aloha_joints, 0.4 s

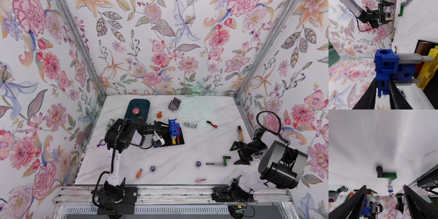R joints -32 89 50 -66 -20 57, 188 -351 63, -1 43 -90, -100 3 3, 79. L joints -17 123 44 80 66 89, 348 36 123, 13 -99 0, 0 0 -100, 26. Camera -124 71 882, 63 -1 -77, 0 -100 1
[-0.303, 2.140, 0.773, 1.388, 1.146, 1.551, 0.28, -0.565, 1.552, 0.875, -1.152, -0.357, 0.988, 0.84]

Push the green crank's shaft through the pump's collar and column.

[-0.303, 2.140, 0.773, 1.388, 1.146, 1.551, 0.23, -0.562, 1.552, 0.873, -1.185, -0.361, 0.989, 0.84]
